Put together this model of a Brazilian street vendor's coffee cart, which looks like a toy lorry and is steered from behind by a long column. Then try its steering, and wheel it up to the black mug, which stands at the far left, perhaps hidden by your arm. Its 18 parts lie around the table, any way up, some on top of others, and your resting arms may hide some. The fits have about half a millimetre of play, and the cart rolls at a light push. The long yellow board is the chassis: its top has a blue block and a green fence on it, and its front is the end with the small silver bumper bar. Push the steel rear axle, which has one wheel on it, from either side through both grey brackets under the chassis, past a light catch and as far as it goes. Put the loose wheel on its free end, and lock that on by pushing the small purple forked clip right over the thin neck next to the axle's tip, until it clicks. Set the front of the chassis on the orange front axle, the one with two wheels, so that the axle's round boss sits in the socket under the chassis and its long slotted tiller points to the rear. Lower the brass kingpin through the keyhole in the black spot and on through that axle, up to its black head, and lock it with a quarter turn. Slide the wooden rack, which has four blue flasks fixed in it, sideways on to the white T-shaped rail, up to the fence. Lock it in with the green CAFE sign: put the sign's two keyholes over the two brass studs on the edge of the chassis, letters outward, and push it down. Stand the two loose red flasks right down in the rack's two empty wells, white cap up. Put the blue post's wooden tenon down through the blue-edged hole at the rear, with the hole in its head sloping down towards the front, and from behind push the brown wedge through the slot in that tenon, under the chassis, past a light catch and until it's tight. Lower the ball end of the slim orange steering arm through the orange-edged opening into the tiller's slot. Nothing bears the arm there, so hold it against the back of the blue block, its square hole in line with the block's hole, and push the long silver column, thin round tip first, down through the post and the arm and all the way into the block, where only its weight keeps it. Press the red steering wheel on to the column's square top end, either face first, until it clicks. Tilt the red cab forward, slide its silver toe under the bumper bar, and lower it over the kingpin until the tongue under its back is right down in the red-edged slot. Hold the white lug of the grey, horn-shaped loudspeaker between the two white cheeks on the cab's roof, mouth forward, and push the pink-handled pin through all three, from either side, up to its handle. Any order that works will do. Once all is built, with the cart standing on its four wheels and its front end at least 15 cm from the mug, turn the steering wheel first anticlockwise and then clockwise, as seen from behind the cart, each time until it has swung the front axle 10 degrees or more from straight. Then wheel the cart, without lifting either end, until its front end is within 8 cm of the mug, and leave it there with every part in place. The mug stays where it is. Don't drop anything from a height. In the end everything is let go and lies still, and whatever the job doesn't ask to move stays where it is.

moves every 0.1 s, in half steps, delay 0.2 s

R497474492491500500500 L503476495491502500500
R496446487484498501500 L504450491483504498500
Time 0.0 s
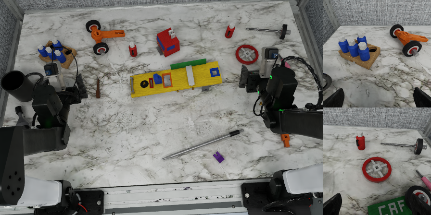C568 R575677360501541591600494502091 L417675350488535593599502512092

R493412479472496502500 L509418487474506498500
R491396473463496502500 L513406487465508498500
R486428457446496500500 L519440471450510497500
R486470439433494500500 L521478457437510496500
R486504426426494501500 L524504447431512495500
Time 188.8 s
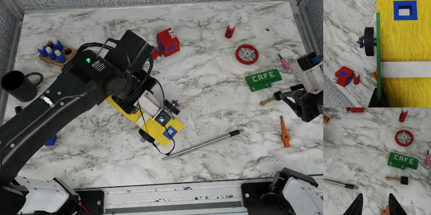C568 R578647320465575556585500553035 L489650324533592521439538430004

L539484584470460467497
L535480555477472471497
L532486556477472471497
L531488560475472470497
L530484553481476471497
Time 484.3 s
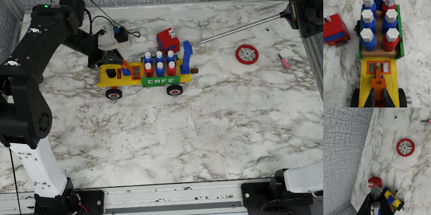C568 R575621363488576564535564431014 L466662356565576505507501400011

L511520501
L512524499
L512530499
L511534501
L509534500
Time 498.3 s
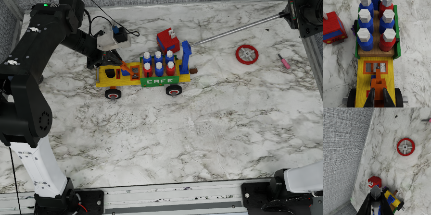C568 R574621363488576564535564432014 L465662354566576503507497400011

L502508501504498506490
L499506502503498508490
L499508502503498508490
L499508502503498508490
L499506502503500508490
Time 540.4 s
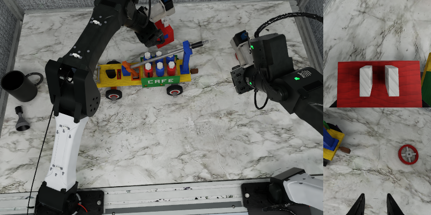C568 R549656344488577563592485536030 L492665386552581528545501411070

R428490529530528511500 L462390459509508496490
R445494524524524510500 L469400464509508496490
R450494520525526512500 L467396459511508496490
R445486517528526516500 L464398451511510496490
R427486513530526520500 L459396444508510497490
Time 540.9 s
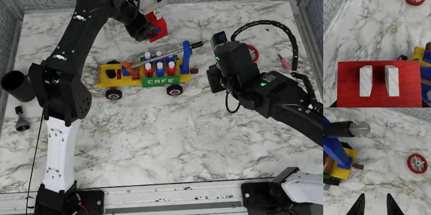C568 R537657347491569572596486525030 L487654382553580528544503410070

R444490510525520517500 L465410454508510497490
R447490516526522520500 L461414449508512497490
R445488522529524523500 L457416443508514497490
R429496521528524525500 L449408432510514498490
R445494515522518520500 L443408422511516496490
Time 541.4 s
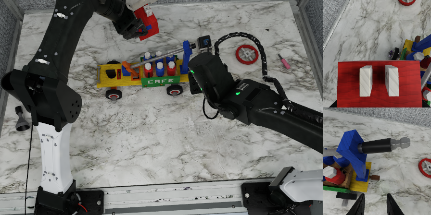C568 R523657348491559580598493516030 L480644376553581527541504409070

R474482516519516516500 L441416417510520498490
R499470515516514512500 L443428416508522497490
R503472513513512509500 L443450416507524499490
R504480511511510505500 L443470412503528499490
R503482508509508504500 L444478410503528499490
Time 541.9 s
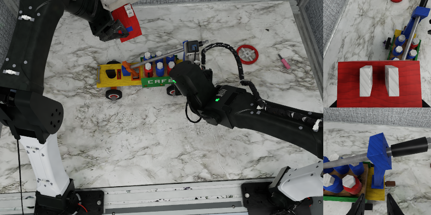C568 R515659348491554584599499512030 L467633365554580526534507406070

R503484508507506504500 L452500427504530497490
R503490504504504502500 L458522437504532496490
R502496501 L466536447504532493490
L476546468504528493490
L485548486506524492490
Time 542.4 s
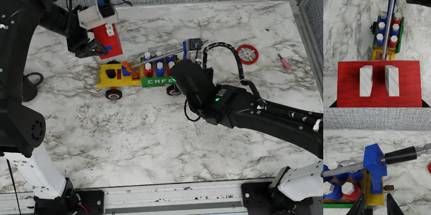C568 R516657350493551586600500508030 L457639354555582516523504403070

L492548498509522491490
L498550504506518492490
L500550509503514490490
L504548511500512491490
L504540506497510492490
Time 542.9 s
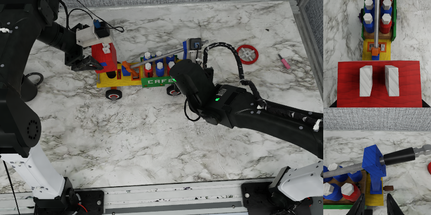C568 R516656350494550586600500507030 L452652352557582509512503401070

L504530502499508493490
L505520498499506493490
L504518496497504492490
L504516497496504491490
L504516496495504493490
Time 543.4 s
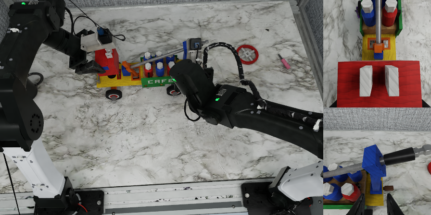C568 R516656350494550586600500507030 L452660354557582507508503400070

L504516496495504493490
L505514494495504493490
L504514491495504493490
L505508489495502493490
L506504487495502493490
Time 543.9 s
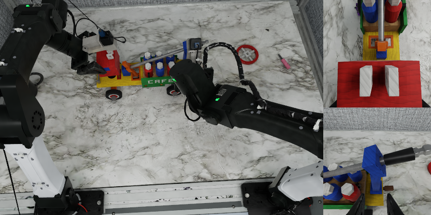C568 R516656350494550586600500507030 L452664356557582507507503400070

L505498489495502493490
L505496489495502493490
L504496487495502493490
L506496487495502493490
L505496489495502493490
L503498490496502494490
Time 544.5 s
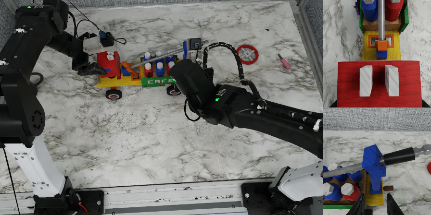C568 R516657350494550586600500507030 L452665356558581507507503400070

L502498492
L500498496
hold
hold
hold
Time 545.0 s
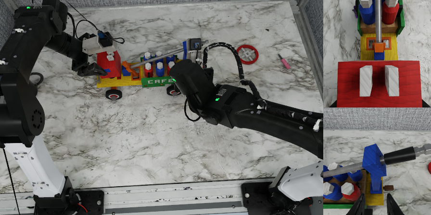C568 R516657349493551586600500508030 L453665354561579505506501400070

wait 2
R497508514
R497514528
R496514530
R494518535
R491512536
R488506537
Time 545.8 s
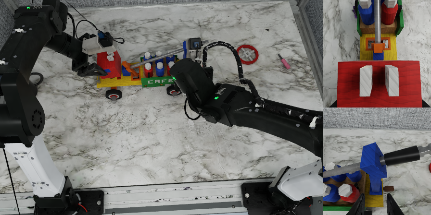C568 R517659351494552585600499508030 L453665354561579505506501400070

R489502535
R488498528505500503500
R489500526
R490502529
R491504531
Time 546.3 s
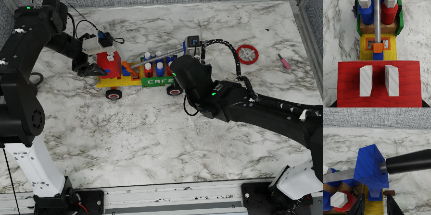C568 R516661354493552585600499508030 L453665354561579505506501400070

R491502531
R492500525
R492496521
R491496518
R494496517
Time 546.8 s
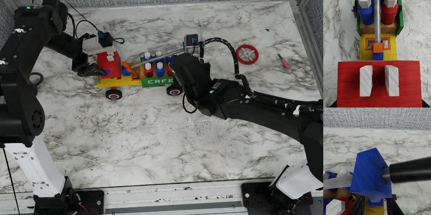C568 R516662357493552585600499508030 L453665354561579505506501400070

R494496517
R494498517
R496498513
R496498507
hold
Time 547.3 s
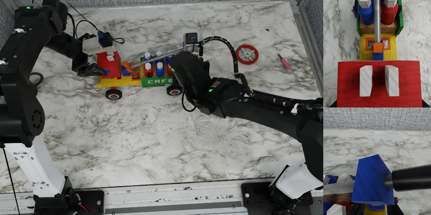C568 R515662358493551586600500508030 L453665354561579505506501400070

hold
hold
hold
hold
R500502500500500500469
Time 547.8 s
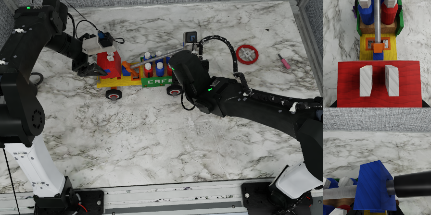C568 R515662359493550586600500508030 L453665354561579505506501400070

R500502500500500500469
R500502500500500500485
R499502497500500500485
R499502497500500500485
R500502500
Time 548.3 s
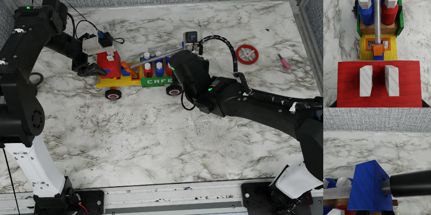C568 R515662359493550586600500508016 L453665354561579505506501400070

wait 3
L498506499
L494512499
L492516498498498499490
L489516499
L490516502
L492518503
L497518505
L500518504
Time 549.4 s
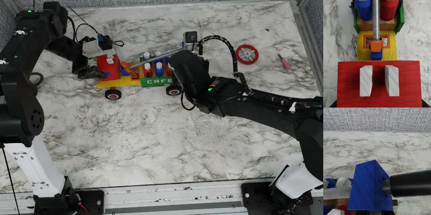C568 R515662359493550586600500508016 L452668353560580504507500400070

L499512506
L500516504
L500518504
L501518503
L499512502
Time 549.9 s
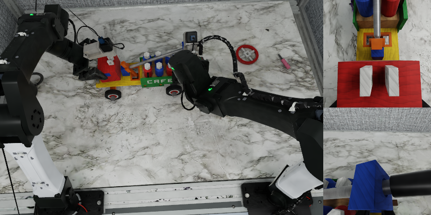C568 R515662359493550586600500508016 L452670354560580505507501400070

L501508503
L499508502
L499508502
L500508500
L500508500
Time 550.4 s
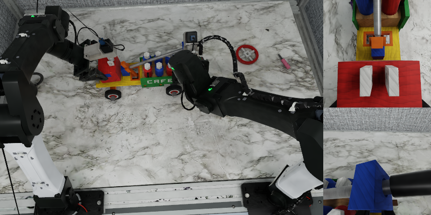C568 R515662359493550586600500508016 L452671354560580505507501400070

L500506500
hold
hold
hold
hold
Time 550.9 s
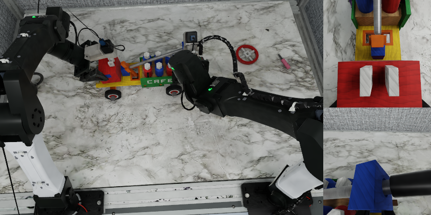C568 R515662359493550586600500508016 L452672354560580505507500400070

L500502500499500502490
L500506500
L496506500
L494506499
L491504500
L489504499
L487504498
L487502498
L486502497
